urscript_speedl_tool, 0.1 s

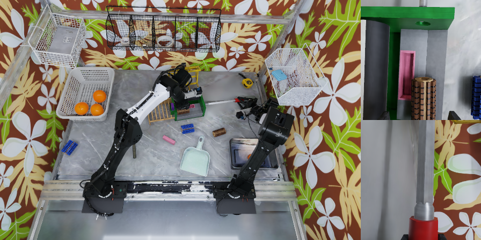R 358 913 649, -66 20 72, -5 -97 23, 24. L 45 855 582, 36 91 21, 22 14 -97, 50. Camera 981, 2 87 49, 100 -2 0

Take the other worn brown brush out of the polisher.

speedl(in_tool([0.000, 0.000, 0.000, 0.00, 0.00, 0.00]), a=5) # right
rq_move(205) # right
speedl(in_tool([-0.008, -0.015, -0.007, -0.02, -0.02, 0.00]), a=5) # left
rq_move(112) # left
